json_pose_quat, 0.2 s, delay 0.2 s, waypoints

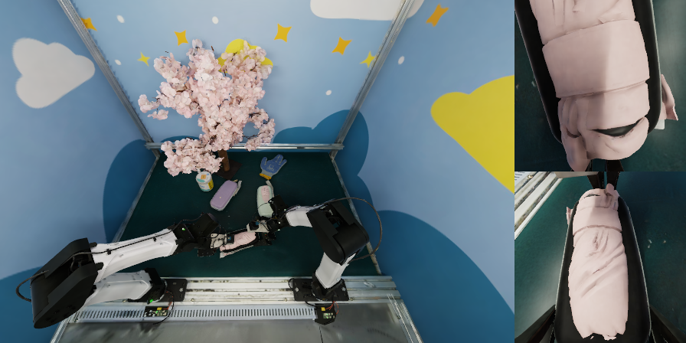R 201 -52 28, -21 77 -60, 97 26 0, 80. L 167 111 27, 18 -28 -94, -98 -7 -16, 10. Camera -52 -54 803, 63 -2 -78, -1 -100 2
{"right": {"position": [0.201, -0.052, 0.028], "rotation": [0.355, -0.544, -0.710, -0.271], "gripper": 0.080}, "left": {"position": [0.167, 0.111, 0.027], "rotation": [0.042, 0.714, -0.680, 0.164], "gripper": 0.010}}

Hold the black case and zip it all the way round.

{"right": {"position": [0.201, -0.059, 0.018], "rotation": [0.338, -0.559, -0.713, -0.256], "gripper": 0.040}, "left": {"position": [0.143, 0.098, 0.025], "rotation": [0.070, 0.777, -0.603, 0.166], "gripper": 0.007}}
